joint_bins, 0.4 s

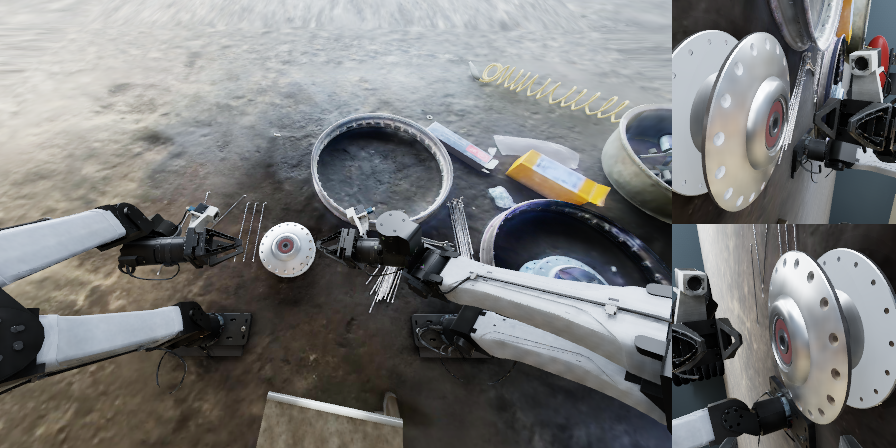R joints 48 80 25 29 -29 77, 184 16 117, 17 91 -38, -8 -37 -93, 47. L joints 26 86 39 -78 65 37, 185 229 123, 18 -92 -35, 8 -34 94, 46. Camera 50 -9 562, 41 0 -91, 1 -100 0

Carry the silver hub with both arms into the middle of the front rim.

129 139 127 141 129 129 125 127 133 122 140 128 126 123
